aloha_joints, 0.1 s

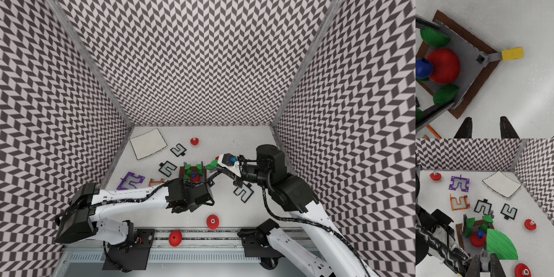R joints 27 51 61 -40 -35 -32, 195 -96 331, 37 84 -40, 93 -31 22, 9. L joints -72 90 65 -49 -23 -13, 164 9 125, 43 -13 -89, -77 -58 -29, 26. Camera -45 -55 799, 63 1 -77, 0 -100 -1
[-1.260, 1.578, 1.135, -0.859, -0.400, -0.229, 0.28, 0.478, 0.881, 1.063, -0.700, -0.606, -0.566, 0.10]

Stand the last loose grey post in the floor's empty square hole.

[-1.365, 1.558, 1.040, -0.768, -0.560, -0.429, 0.28, 0.512, 0.930, 1.123, -0.764, -0.608, -0.627, 0.00]
